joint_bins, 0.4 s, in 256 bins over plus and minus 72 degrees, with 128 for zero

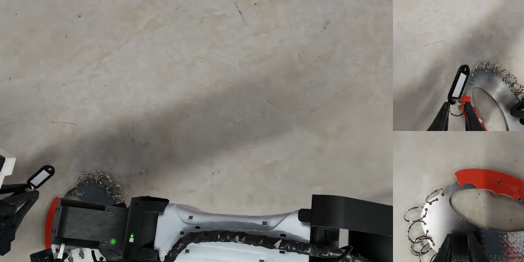R joints 64 125 87 -26 -11 -22, 188 164 23, 1 46 -89, 100 -2 1, 20. L joints 9 85 41 -25 41 44, 301 239 76, 36 -60 -71, -73 -66 18, 20. Camera 142 7 773, 23 -7 -97, -32 -95 -1

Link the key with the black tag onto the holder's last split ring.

128 128 128 128 128 128 57 140 134 126 130 143 147 0
